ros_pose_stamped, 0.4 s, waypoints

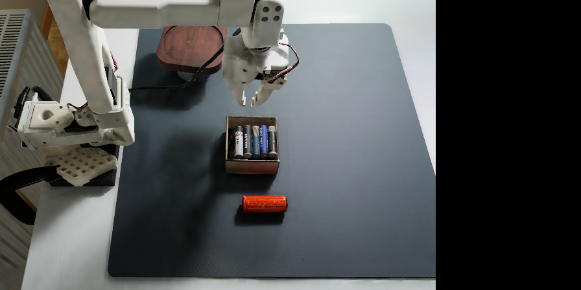R 199 22 78, -1 2 -100, -100 7 1, 7. Camera 150 -281 476, 0 52 -85, 100 -1 0
pose: {position: {x: 0.1990, y: 0.0221, z: 0.0777}, orientation: {x: -0.681, y: 0.732, z: 0.009, w: 0.003}}
gripper: {position: 0.0067}

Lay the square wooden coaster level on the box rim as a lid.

pose: {position: {x: 0.1241, y: 0.1022, z: 0.0928}, orientation: {x: -0.654, y: 0.757, z: 0.001, w: -0.004}}
gripper: {position: 0.0062}
